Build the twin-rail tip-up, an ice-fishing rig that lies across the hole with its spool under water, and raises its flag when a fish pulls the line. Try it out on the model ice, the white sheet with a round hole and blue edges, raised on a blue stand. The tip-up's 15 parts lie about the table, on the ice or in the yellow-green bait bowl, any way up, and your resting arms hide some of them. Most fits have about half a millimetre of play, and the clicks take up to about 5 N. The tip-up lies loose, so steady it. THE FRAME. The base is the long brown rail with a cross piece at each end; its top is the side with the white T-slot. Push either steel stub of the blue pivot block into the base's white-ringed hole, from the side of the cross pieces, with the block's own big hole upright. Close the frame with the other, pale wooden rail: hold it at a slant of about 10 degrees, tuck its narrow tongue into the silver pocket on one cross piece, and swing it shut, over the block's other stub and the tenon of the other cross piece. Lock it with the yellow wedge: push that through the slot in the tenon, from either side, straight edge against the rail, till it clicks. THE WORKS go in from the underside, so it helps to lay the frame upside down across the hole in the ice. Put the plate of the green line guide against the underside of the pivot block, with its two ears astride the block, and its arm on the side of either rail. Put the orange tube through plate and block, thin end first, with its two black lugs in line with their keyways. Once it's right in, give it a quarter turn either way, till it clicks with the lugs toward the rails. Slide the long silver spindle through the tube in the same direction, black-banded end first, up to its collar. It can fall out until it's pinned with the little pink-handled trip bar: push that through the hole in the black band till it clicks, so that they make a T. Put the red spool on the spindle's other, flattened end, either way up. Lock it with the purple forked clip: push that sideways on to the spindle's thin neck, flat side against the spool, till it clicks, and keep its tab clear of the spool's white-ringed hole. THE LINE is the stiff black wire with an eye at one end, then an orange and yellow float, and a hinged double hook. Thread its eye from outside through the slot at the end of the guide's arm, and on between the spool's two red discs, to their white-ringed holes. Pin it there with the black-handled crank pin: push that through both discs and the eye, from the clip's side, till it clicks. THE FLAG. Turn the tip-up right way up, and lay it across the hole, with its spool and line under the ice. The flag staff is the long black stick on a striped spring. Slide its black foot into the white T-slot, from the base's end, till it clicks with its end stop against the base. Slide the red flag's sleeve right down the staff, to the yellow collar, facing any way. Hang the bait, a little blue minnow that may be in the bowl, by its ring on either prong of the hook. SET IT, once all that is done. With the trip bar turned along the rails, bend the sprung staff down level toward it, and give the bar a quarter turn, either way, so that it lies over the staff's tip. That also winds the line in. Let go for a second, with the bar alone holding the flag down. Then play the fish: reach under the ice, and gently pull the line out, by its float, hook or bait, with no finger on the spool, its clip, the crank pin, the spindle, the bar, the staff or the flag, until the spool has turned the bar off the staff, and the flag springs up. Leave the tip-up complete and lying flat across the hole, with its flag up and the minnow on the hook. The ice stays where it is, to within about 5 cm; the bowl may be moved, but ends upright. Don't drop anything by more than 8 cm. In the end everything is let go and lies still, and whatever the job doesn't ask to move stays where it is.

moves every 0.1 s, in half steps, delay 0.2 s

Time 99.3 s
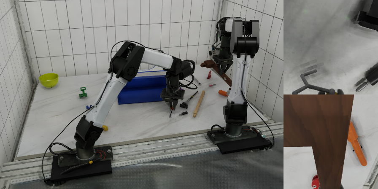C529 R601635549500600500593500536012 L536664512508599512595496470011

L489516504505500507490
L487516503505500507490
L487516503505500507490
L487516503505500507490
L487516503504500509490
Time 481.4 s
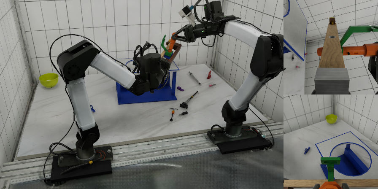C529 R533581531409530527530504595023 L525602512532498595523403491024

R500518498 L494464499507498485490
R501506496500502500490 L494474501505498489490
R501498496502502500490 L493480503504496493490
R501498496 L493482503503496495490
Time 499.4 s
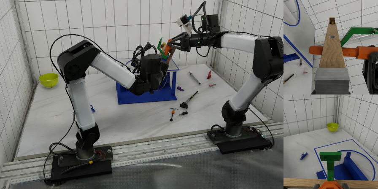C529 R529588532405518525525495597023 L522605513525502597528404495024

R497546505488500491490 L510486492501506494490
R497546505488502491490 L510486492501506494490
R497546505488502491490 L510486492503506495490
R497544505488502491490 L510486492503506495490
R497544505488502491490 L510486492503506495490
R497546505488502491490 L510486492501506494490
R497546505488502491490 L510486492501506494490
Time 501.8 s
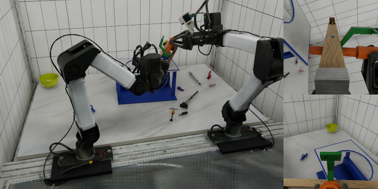C529 R531585531405518527526495596023 L523603513528499596527404492024

R500554502481500492490 L506462493506506483490
R500552502481500492490 L504464493506506483490
R500548502483500492490 L503472495503504486490
R500544502485500493490 L503478495503504488490
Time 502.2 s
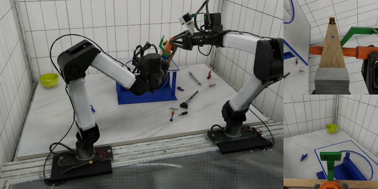C529 R531585531405518527526496596023 L523603513528499596527404492024

R500540502487500495490 L503484497502502490490
R499542504487500495490 L501486496500502492490
R499536504489500495490 L501492496499502494490
R499532504489500495490 L500498498497500495490
R497530503491500496490 L498500498497500497490
R499528504491500496490
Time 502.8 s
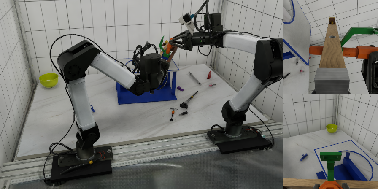C529 R531586531405518527526496596023 L523604513528500596527404492024

R499528504491500496490
R499528504491500496490
R499528504491500496490
R499528504491500496490
R499528504491500496490
R500526502493500496490
R500524502493500496490
R500522502493500496490 L498496498
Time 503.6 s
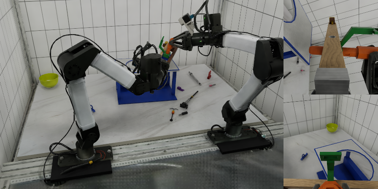C529 R530586531405518526526497596023 L523604513528501596526404493024

R497524503493500496490 L498496498
R497524503493500496490
R497526505495498497490
R495528505495498497490
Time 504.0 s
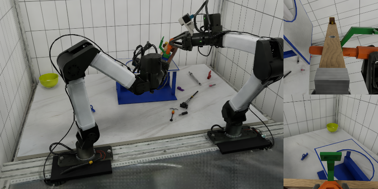C529 R530587531405518526526497596023 L523604513528501596526404494024

R494532507495498497490 L498496500
R492536506495500497490 L500494500
R492538506495500497490 L500494498
R492542506495500497490 L500492498
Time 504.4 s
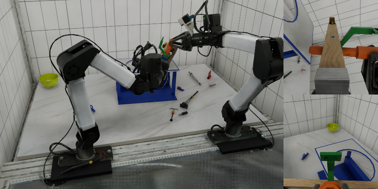C529 R530587532405518526525497597023 L523605513527502596526404494024

R492544506493500496490 L502490498
R492546506493500496490 L502490498
R494542507493502494490 L504488499505502495490
R494540507491502494490 L505486497505504495490
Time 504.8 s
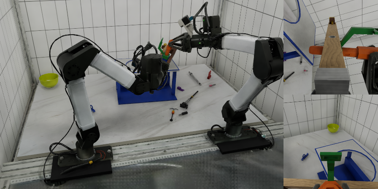C529 R529588532405517525525497597023 L522606513526503596528404496024

R496538507491502494490 L505484497505504495490
R496540507491502494490 L505484497505504495490
R496538507491502494490 L505484497505504495490
R496540507491502494490 L505484497505504495490
R496538507491502494490 L505484497505504495490
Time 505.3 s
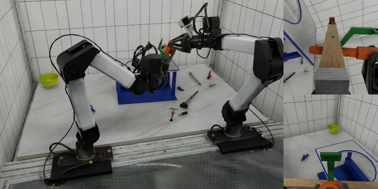C529 R529589532405516525525496597023 L522606513526503597528404496024

R496540507491502494490 L507484497505504495490
R496540507491502494490 L507486497505504495490
R496538507489502493490 L507486497505504495490
R496540507490502492490 L507484497505504495490
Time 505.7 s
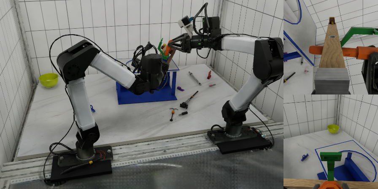C529 R529589531404516525525496597023 L522606513526503597528404496024

R496540507490502492490 L507484497505504495490
R496538507490502492490 L507484497505504495490
R496538507490502492490 L507484497505504495490
R496538507490502492490 L507484497505504495490
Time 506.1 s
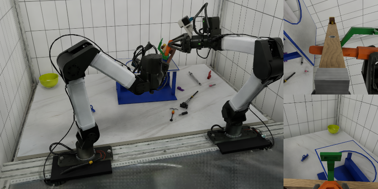C529 R529589532404516525525496597023 L522606513526503597528404496024

R496538507490502492490 L507484497505504495490
R496538507490502492490 L507484497505504495490
R496538507490502492490 L507484497505504495490
R499540506492502498490 L507484497505504495490
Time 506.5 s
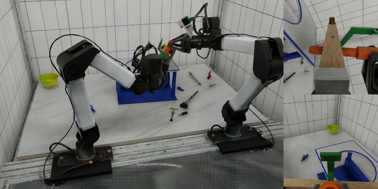C529 R529589532404516525525496597023 L522606513526503597528404496024

R503540507493502505490 L507484497505504495490
R501540506492514500490 L507484497505504495490
R499536506489524495490 L507480497506506493490
R494532507487522487490 L507476497508506490490
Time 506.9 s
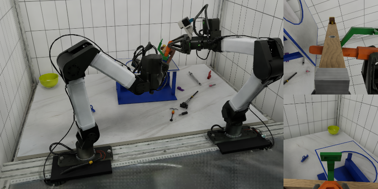C529 R529590531404513525525496597023 L522607513525505597530405497024

R494532509486516480490 L509476498508506490490
R495536511484500478490 L509478498508506492490
R495540511484486478490 L509480496508506494490
R500542508489474485490 L509486496505506497490
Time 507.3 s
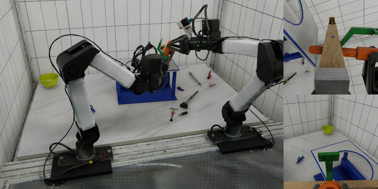C529 R528589531407516532532496595023 L522605513525503597527404496024

R502544502492466492490 L509490496504506499490
R507542497494476501490 L511492496504506501490
R509540498497486505490 L511490496506506499490
R511538496499504506490 L511486496507506497490
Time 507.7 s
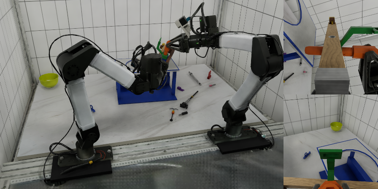C529 R527590532404519519519498598023 L521605513525503597526404497024

R509536498499518506490 L511486496507506497490
R504532501497516495490 L509482498507506495490
R500528508490512488490 L506480499508506494490
R495530511487508485490 L504480501508504494490
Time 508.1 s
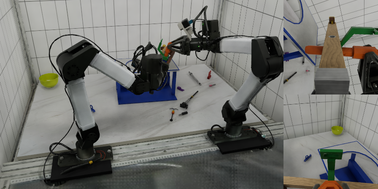C529 R529591531403513522521496598023 L522606512526504596529404497024

R498530510489506487490 L506482501508504494490
R500534508490506490490 L506484499507504495490
R500536508488506489490 L506486499505504495490
R500536508488506489490 L506486499505504495490
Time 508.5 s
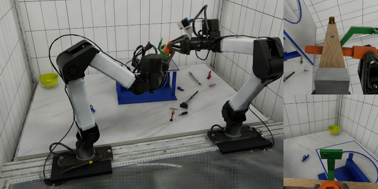C529 R528590531404515524523496597023 L522605512526503596527404496024

R500536508488506489490 L506486499507504497490
R500536508490506490490 L506486499507504497490
R500536508490506490490 L506486499507504497490
R500532508490504492490 L506486499507504497490
R502528509489504493490 L506486499505504495490
R503526507489502495490 L506486499505504497490
R503522507490502498490 L506486499507504497490
R500528508490502498490 L506486499507504497490
R498534508490502498490 L506486499507504497490
R496538507490502498490 L506486499507504497490
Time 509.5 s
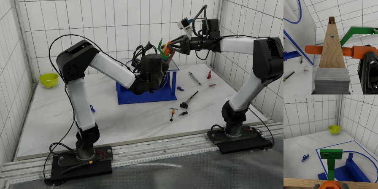C529 R528590531404515524523496597023 L522605512526503596527404496024

R498538508491502496490 L506488499505504497490
R498538508489502495490 L506486499505504497490
R498538508489502493490 L506486499507504497490
R498538508489502493490 L506486499507504497490
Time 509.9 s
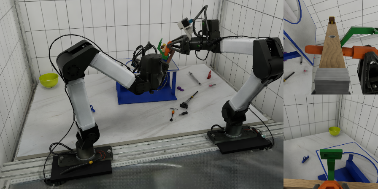C529 R528590532404513524523496597023 L522605513526503597527404496024

R498538508489502493490 L506488499507504497490
R498538508489502493490 L506486499505504497490
R498538508489502493490 L506488499505504497490
R498538508489502493490 L506488499507504497490
R498538508489502493490 L506488499507504497490
R498538508489502493490 L506486499507504497490
R498538508489502493490 L506486499505504497490
R498538508489502493490 L506486499505504497490
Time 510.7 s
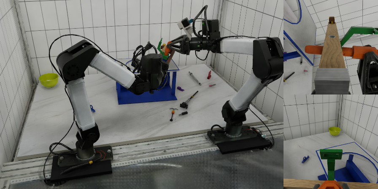C529 R528590532404513523523496597023 L522605513526503597527404496024

R498538508489502493490 L506486499507504497490
R498538508489502493490 L506486499507504497490
R498538508489502493490 L506488499507504497490
R498538508489502493490 L506486499505504497490
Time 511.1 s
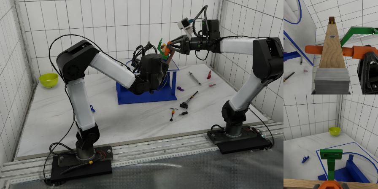C529 R528590532404513523523496597023 L522605513526503597527404496024

R500538508489502493490 L506486499505504497490
R500538508489502493490 L506486499507504497490
R509520504489504495490 L511472496510508492490
R518504500487504495490 L513456495514510485490
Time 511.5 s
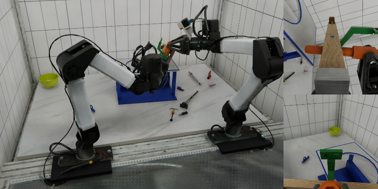C529 R528590532404513523523496597023 L522605513526503597527404496024

R518514500483504494490 L514442493517512479490
R513528499479502491490 L514430491520512474490
R506552501476502490490 L512422490521512472490
R502572502472502488490 L511414488523512468490
R500580502472502488490 L511416488523512468490
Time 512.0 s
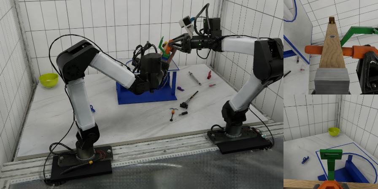C529 R529588531404513524524496597023 L523604512528501596525403494024

R499586504472502488490 L511416488523512468490
R501586504472504488490 L511418488523512468490
R501584504472502488490 L511418488522512468490
R502568502476502488490 L508436492518510473490
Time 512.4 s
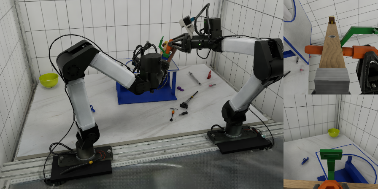C529 R529588531404511525524495597023 L523603512528501596526404493024

R501560504480502489490 L508448494513508478490
R501558504480502489490 L508452494513506480490
R501552504484502490490 L507462495510506484490
R501546504485502493490 L505470497509504488490
R501542504487502493490 L504476499507504489490
R499542506487502493490 L504482499506502491490
R498540508489500493490 L502488498504502493490
R498536508489500493490 L502494500503502497490
R499532506491500494490 L500498500500500498490
R501528506493502494490 L500502502
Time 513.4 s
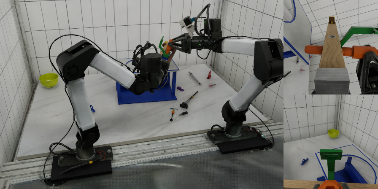C529 R529588531404511524524495597023 L523604512528501596526404493024

R501528506493502496490
R501528506493502496490
R501528506493502494490
R501528506493502494490
R501528506493502494490
R501528506493502494490
R501528506493502494490
R501528506493502494490
R499528506493502494490
R498530508493500496490
R496530507493500496490
R496532507493500496490
R494536507493500494490
R494542507493500494490
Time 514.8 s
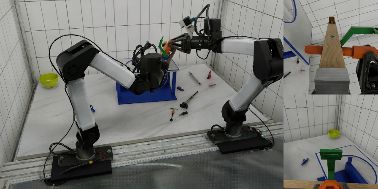C529 R529588531404510524524495597023 L523604512528501596526404493024

R494546509493500494490
R494544507491502494490 L504498499
R494540507491502494490 L505496497
R497538505491502494490 L505494497
